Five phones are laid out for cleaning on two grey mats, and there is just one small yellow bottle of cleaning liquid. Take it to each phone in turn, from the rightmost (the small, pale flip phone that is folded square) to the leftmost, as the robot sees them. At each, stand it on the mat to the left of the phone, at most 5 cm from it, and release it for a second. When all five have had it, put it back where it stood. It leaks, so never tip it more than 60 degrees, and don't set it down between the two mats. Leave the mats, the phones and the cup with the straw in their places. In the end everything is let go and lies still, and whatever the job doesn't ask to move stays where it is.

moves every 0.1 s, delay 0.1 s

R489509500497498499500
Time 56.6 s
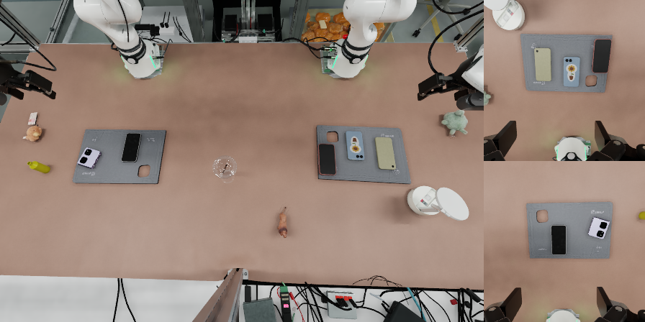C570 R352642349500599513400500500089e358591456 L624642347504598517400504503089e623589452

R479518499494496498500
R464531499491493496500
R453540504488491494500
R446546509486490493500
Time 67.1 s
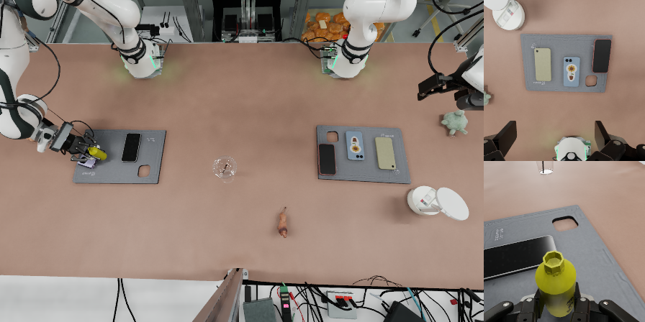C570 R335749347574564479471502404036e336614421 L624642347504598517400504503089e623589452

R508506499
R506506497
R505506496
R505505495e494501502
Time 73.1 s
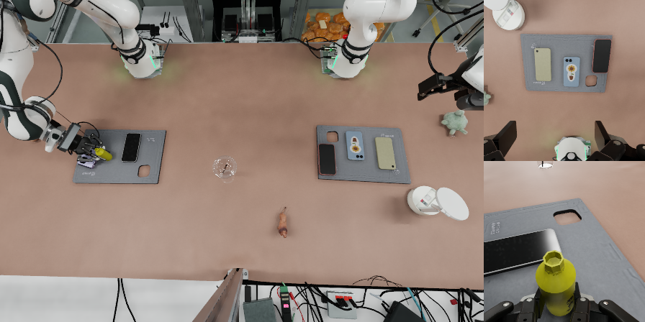C570 R337754349573564478471500404036e335614421 L624642347504598517400504503089e623589452

R540460512500487500490
R560467518500482501490
R574477522501479501490
R577489523501478501490
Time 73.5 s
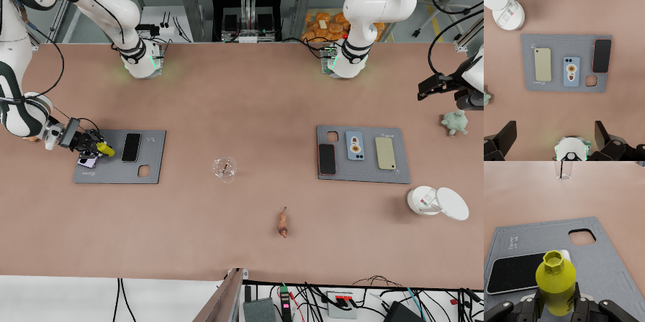C570 R349744352577564490487499401036e339609424 L624642347504598517400504503089e623589452

R573496523501479501490
R560502519501482501490
R550505516500485501490
R538507512499489501490e507500499
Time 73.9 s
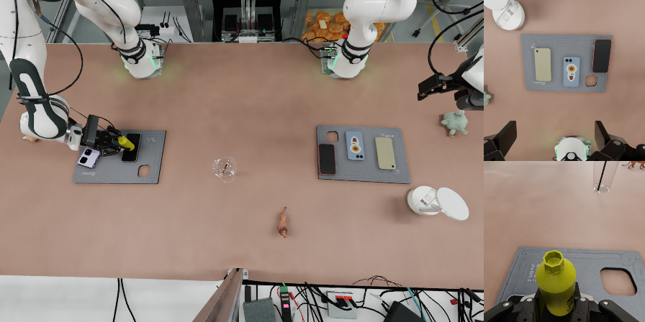C570 R370744358577563507508501400036e346607425 L624642347504598517400504503089e623589452

R531510509499492501490e504501498
R523513506498496501490
R518515504
R512517501
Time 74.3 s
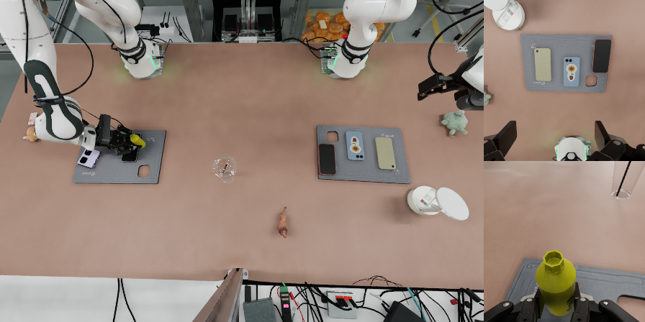C570 R379745361576564513515501401036e348607424 L624642347504598517400504503089e623589452

R509519499
R506518496
R505518494
R505515492
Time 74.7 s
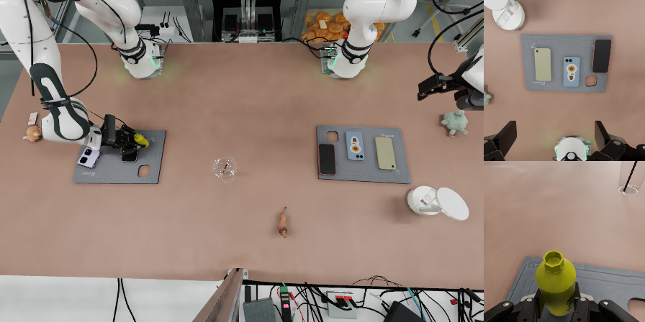C570 R380750364575564514517502401036e347608423 L624642347504598517400504503089e623589452

R505513490498502499490e491509492
R506511489498502499490e490508493
R505510488497502499490
R503509490
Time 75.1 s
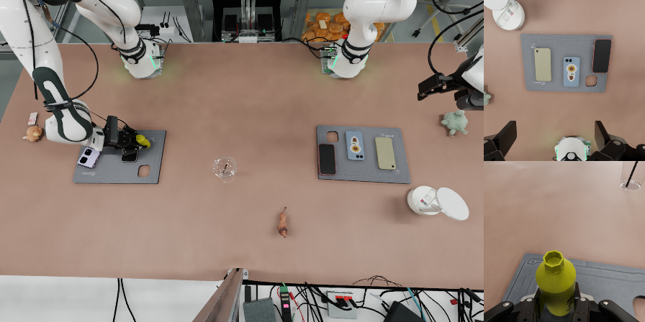C570 R381752364575564514516502401036e346610421 L624642347504598517400504503089e623589452

R502508490
R503507491
R504506491
R504505490
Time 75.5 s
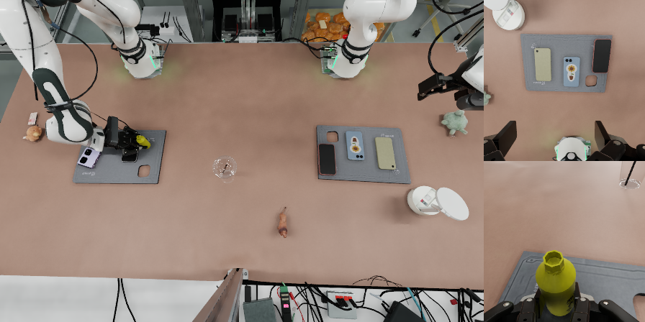C570 R380754364575564513516502401036e345610421 L624642347504598517400504503089e623589452

R504505490
R503505490
R503504491
R502503492
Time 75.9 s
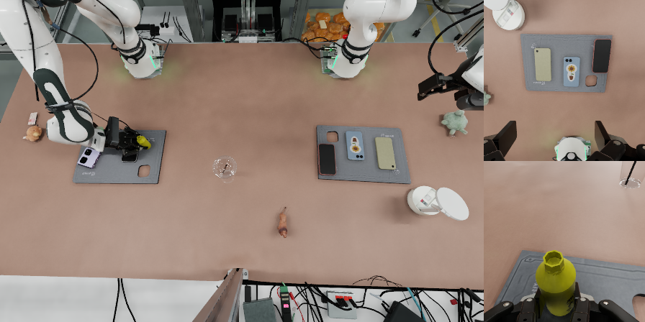C570 R381754363575565513516501401036e345611421 L624642347504598517400504503089e623589452

R502501493
R502501494
R502501495
R502501496
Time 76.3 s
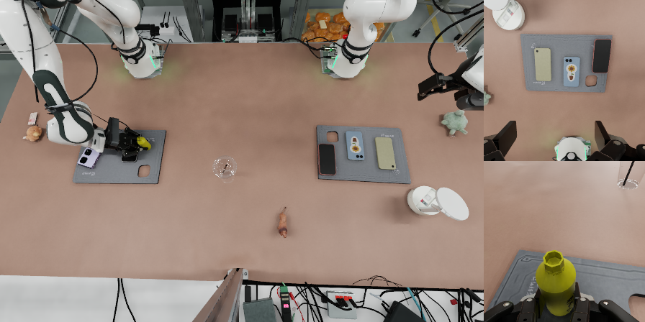C570 R381754362575564512516500401036e345611420 L624642347504598517400504503089e623589452

R501501498
hold
hold
hold
R500501500500500500532
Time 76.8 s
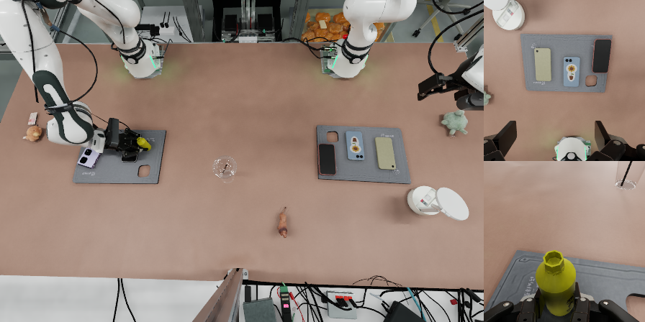C570 R381754362576564512515500401036e345611420 L624642347504598517400504503089e623589452

R499501500500500500532
R499501500500500500532
R499501501501500500525
R499500502501500500512
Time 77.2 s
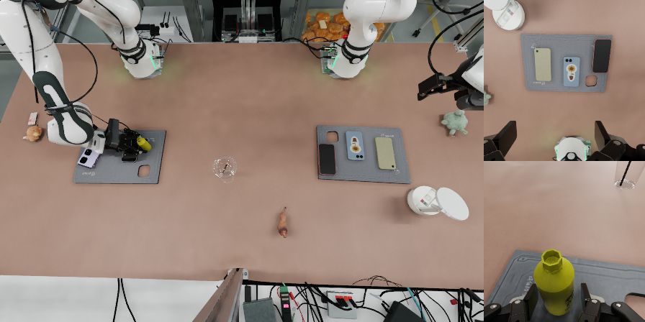C570 R381755361576564511515500401061e344612420 L624642347504598517400504503089e623589452

R499498503
R499497503
R499497502
R499497503
R499497502
R499497503
R499497502
R499497503
R499497503
R499497503
R500497503
R500498503
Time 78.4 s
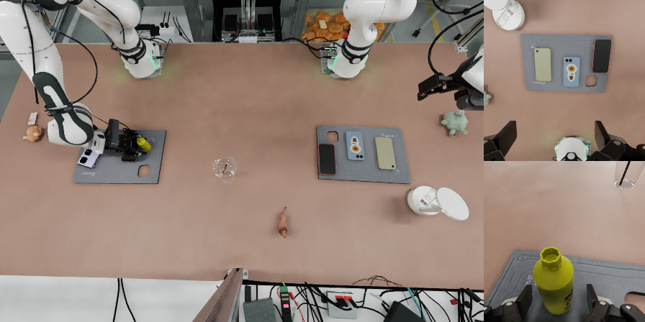C570 R381755361576564511515500401068e344612419 L624642347504598517400504503089e623589452

R500499503
R500500503
R500500503
R500500503
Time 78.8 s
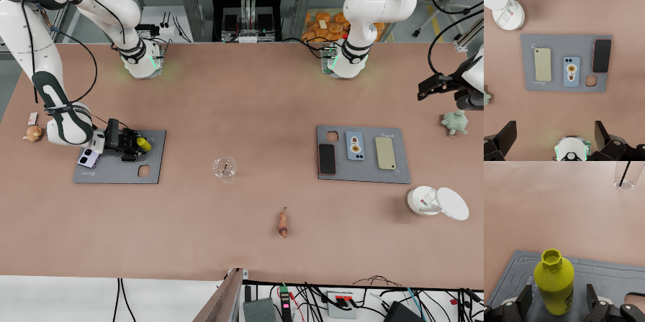C570 R381755361576564511515500401068e344612420 L624642347504598517400504503089e623589452

R500500502
hold
hold
hold
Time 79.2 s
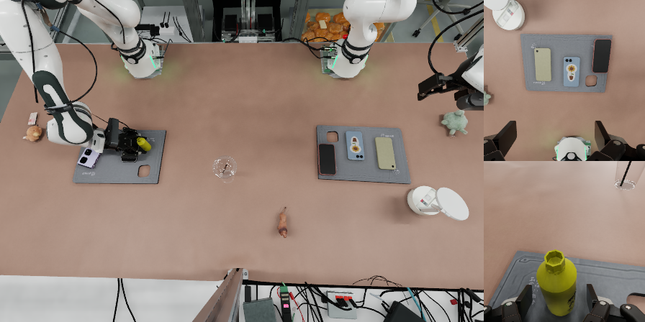C570 R381754362576564511515500401068e344611420 L624642347504598517400504503089e622589452

hold
R500501500500499501460 L487505500499505502500
R500501500500499501460 L474509500497510503500
R500488499500500500460 L457516501495516506500
R500474499500500500460 L445521502493520507500
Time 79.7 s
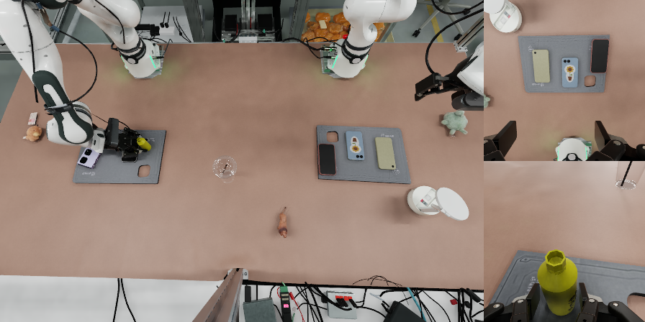C570 R381754362576564512515501401044e345611421 L621643346504599516400503508089e622589452

R501455499500500500463 L439523507492523508500
R500441500499501500464 L437523510492524509500
R504429501499502500464 L437523512492525510500
R508423503 L439523512491525510500
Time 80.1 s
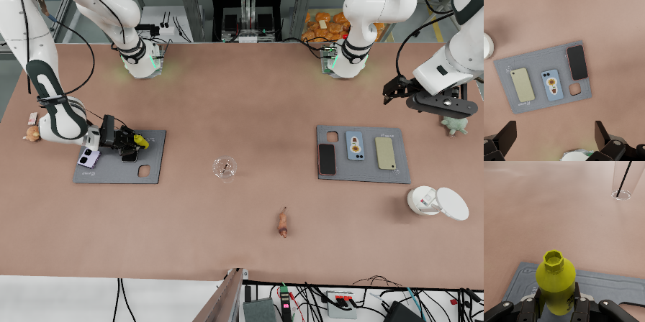C570 R381743360576564512515501401036e347606426 L602649345500599510404497529089e621589456

R519425504499502501490 L440523511491525510500
R529429503499503501490 L440523511491525509500
R544441501499503501490 L439523510491525509500
R557451499 L439522510492525509500
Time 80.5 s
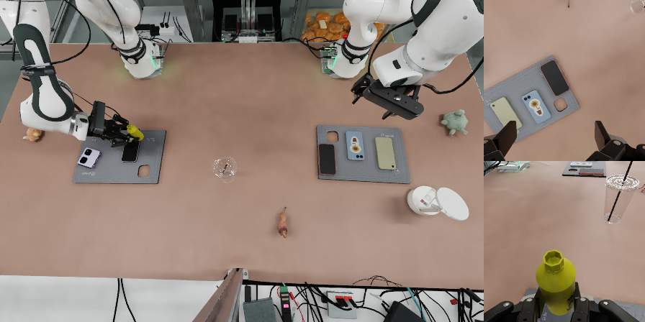C570 R386721360576564510512501401036e352597441 L583656346493600504416492553089e619588460

R568463496499503499490 L439522509492525510500
R573472493499504498490 L440522509492525510500
R575483490499505499490 L440522507491524510500
R575490488499506499490 L439522506492524510500
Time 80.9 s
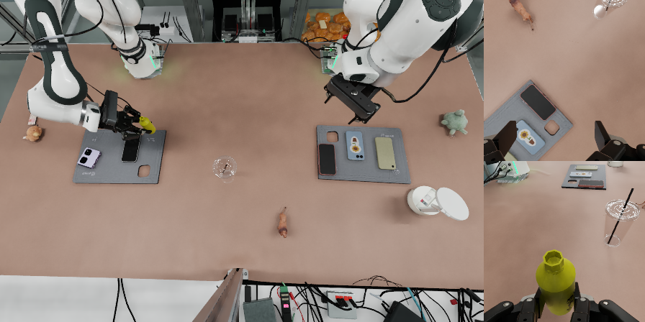C570 R405709361575565510512502401036e359593450 L564663348484599499433490573089e618588460

R576495487498506498490 L438523505492524509500
R577497487498506498490 L438524503492525509500
R577498486499505498490 L437525501492525509500
R578500484499505498490 L437525501492525510500
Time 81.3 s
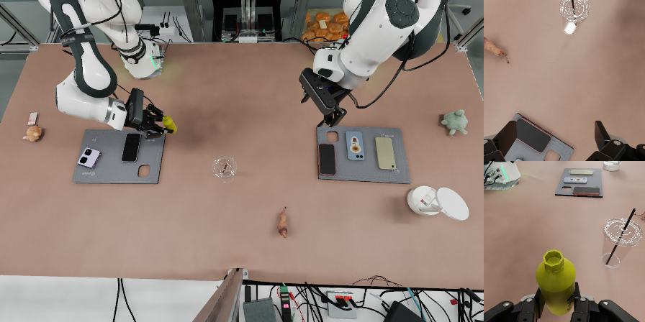C570 R427707360575566507509501400036e364592451 L545669350475597497454491588089e616589459

R580500480500505497490 L437524500493524510500
R583500477500505496490 L437524500493524510500
R584501475500505495490 L436523500493524509500
R586501475500505495490 L435521499492524509500
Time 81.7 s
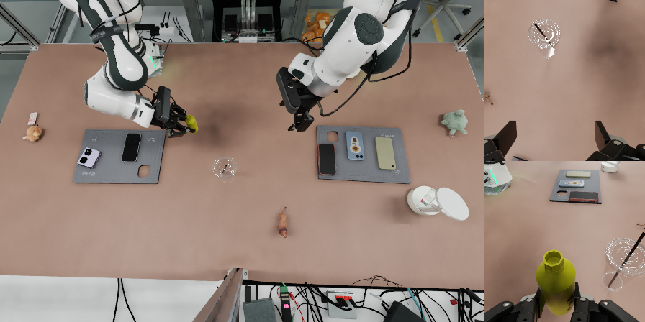C570 R449706360574568505506500400036e368594449 L527677351466594498478494597089e612590453

R585502475501505495490 L439517497494519508500
R584501476501506495490 L444514495496514507500
R575501477501505495490 L454511494497508505500
R567501478501504495490 L461508494498505504500
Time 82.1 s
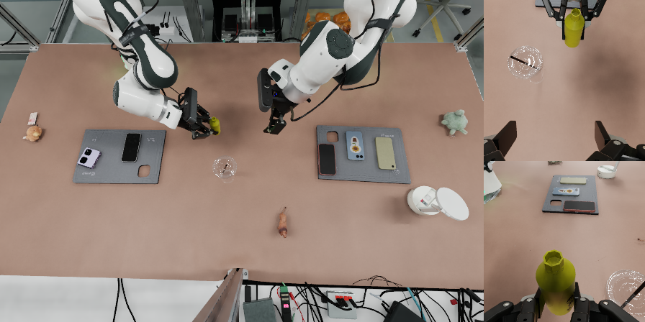C570 R473706357574567502503499400036e373598440 L509684353460592500497499600089e607593445

R554502479501503496490 L469505495499503503500
R544502479501503496490 L475503495
R535502480501502497490 L483501495
R530502482501502497490 L489499494
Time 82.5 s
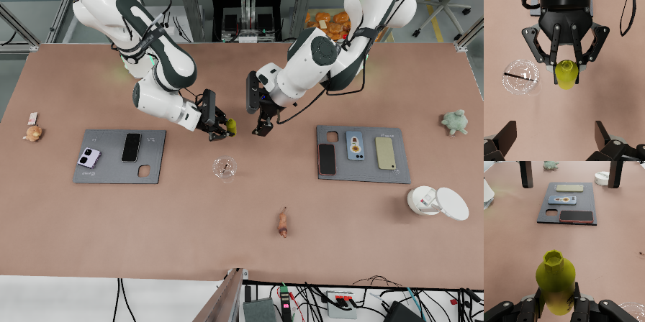C570 R485706355575566501502500400036e377601435 L502686353459591501500499600089e604595442

R523502484501502498490 L493498495
R517502485 L495498495
R513502486 L495498496
R511502487 L496498496
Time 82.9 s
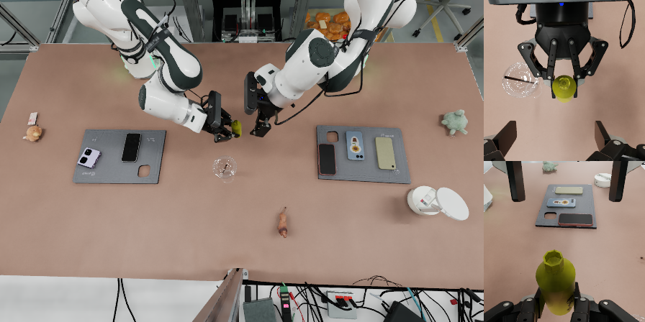C570 R488706354575566502502500400036e378603433 L501686352458591501500499600089e603595441

R510502487 L496499497
R510503487 L497500498
R509503489 L498501499
R507503493
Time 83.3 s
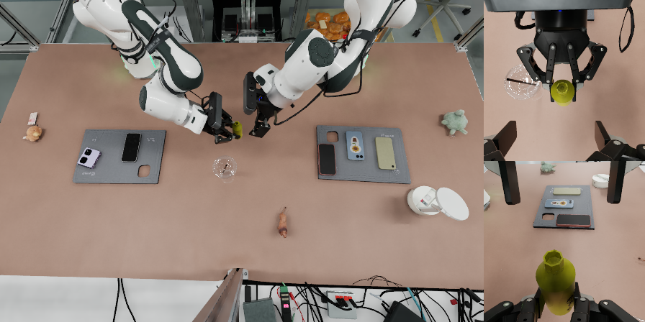C570 R489706353576565501501500400036e379604432 L500685352458591500500500600089e603595440

R505502496
R502500499
R499498501
R498497502
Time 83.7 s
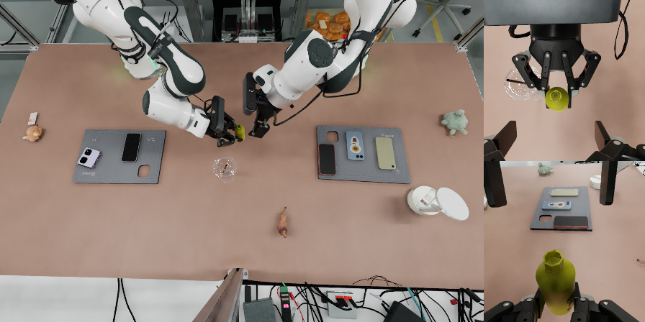C570 R491708351577564501500501400036e379606429 L500686351458591500500500600089e603595440

R497497502
R497498502
R496498502
R496498502
R496498502
R496498502
R497499502
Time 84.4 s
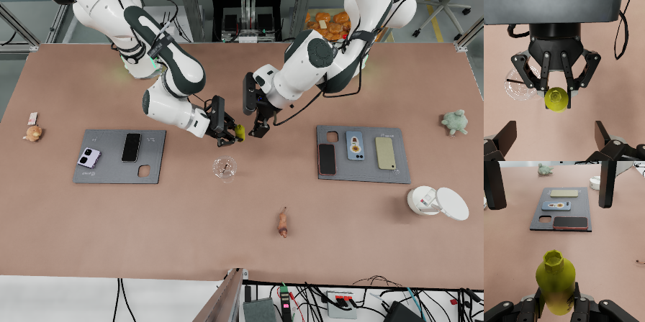C570 R492707350577564500500500400036e379606429 L500686351458591500500500600089e603595440

R497500503
R497502504
R498502504
R499501503
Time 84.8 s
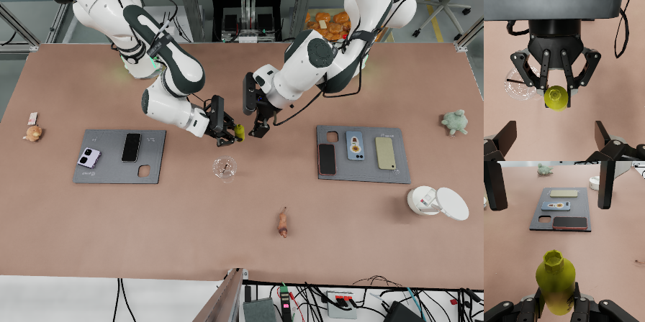C570 R491707351577564500500500400036e379605430 L500686351458591500500500600089e603595440

hold
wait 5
L492508500
L485516500
L483518499
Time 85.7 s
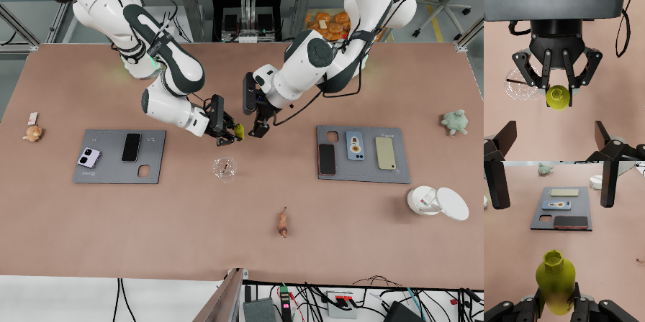C570 R491707351576565500500500400036e379605430 L500686352458591500500500600089e603596440

L481521498
L482520496
L483517495
L485513495
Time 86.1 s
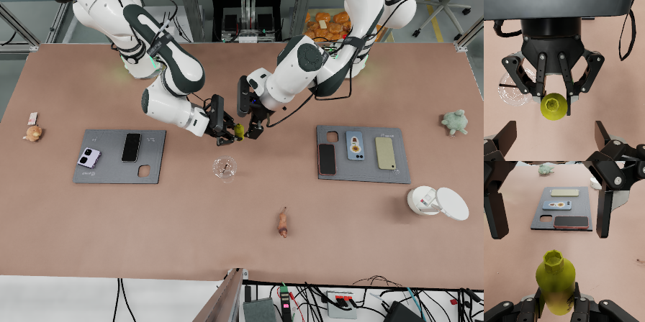C570 R491707351576565501500500400036e379605430 L496691352458591500500500600089e600597438

L487510495
L488509495
L489508495
L488509496
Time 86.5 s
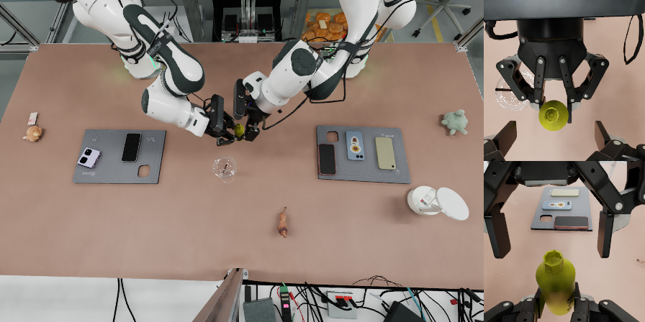C570 R491707351576565501500501400036e379605430 L493694352458591500500500600089e599599436

L488509496
L490508496
L492506496
L494504496
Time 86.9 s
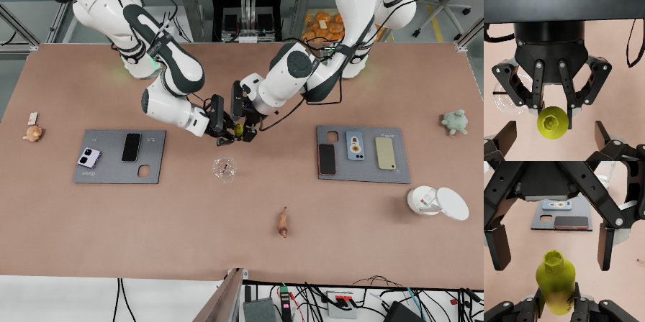C570 R491707351576565501500501400036e379605430 L491696352458591500501500600089e598600434

L495503496
L496502497
L497502498500499500460
L499501499500500500460
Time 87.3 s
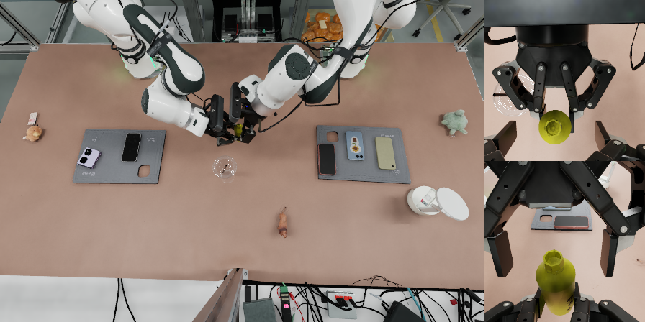C570 R491707351576565501500501400036e379605430 L490697351458591500500500600089e597601433

L500500499500500500460
L500500500500500500460
L501500500500500500460
L501500501500500500460
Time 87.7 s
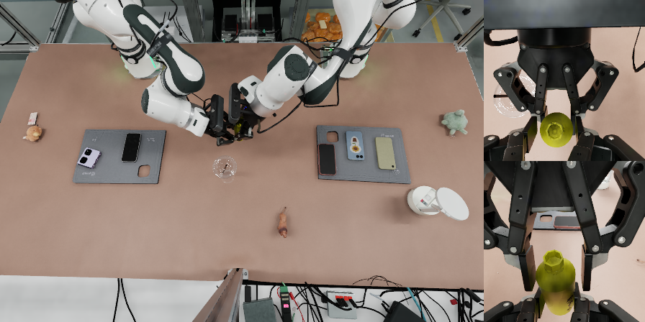C570 R491707351576565500500500400036e379605430 L489697351458591500500500600036e597601433

L502500500500500500464
L502500500500500500465
L502500500500500500465
hold
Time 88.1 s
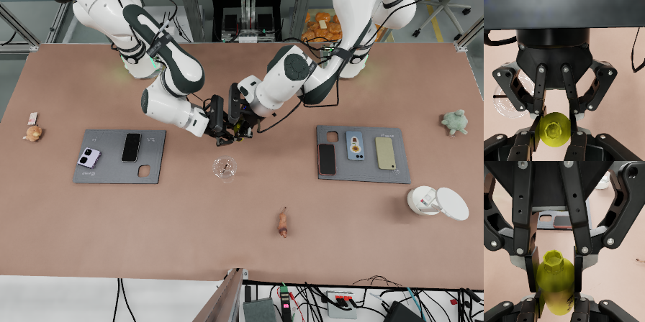C570 R491707351576565500500501400036e379605430 L489697351458591500500500600036e597601433

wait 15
R501500501500500500532
R501500501500500500532
R501500501500500500532
R499501499499500500525
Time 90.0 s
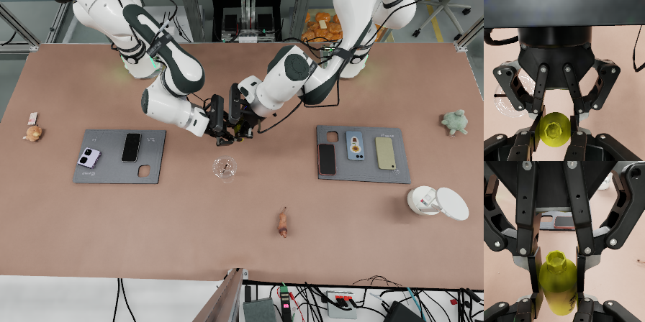C570 R491707352577564501501501400049e379605430 L490697350458591500499500600036e597601433

R497502497499501500513 L497499504
R495502496 L494498505
R495502496 L494498505
R495502496 L496498504
